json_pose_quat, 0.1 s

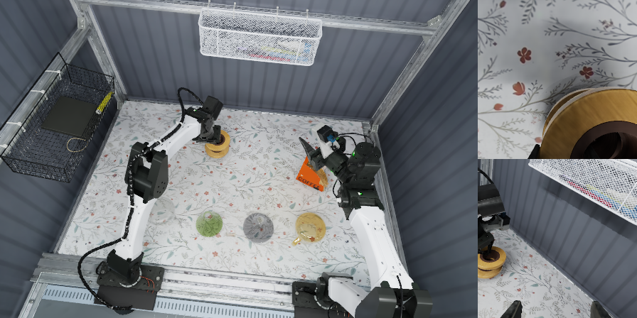R 376 -198 332, 81 58 -11, 58 -75 31, 51. L 521 134 74, 40 1 -91, 2 -100 0, 31. Camera -124 -23 956, 54 3 -84, 10 -100 3
{"right": {"position": [0.376, -0.198, 0.332], "rotation": [0.101, -0.663, -0.339, -0.659], "gripper": 0.051}, "left": {"position": [0.521, 0.134, 0.074], "rotation": [0.002, -0.978, -0.011, -0.207], "gripper": 0.031}}

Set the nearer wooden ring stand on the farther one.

{"right": {"position": [0.376, -0.198, 0.331], "gripper": 0.052}, "left": {"position": [0.517, 0.136, 0.057], "rotation": [0.004, -0.982, -0.001, -0.189], "gripper": 0.000}}
